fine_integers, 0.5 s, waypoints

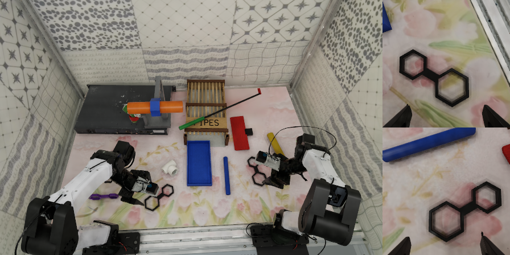R 211 -295 70, 18 47 -86, 93 -37 -1, 76. L 154 178 78, -17 -45 -87, -92 39 -2, 77. Camera -138 5 928, 57 -1 -82, -5 -100 -2
21128,-29486,7022,-23001,-15484,-6094,7612,15429,17801,7758,14903,-22542,4115,7691

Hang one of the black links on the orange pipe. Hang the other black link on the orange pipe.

21759,-28792,2468,-23238,-15434,-6267,7706,14643,16901,2500,14873,-22471,3950,7750
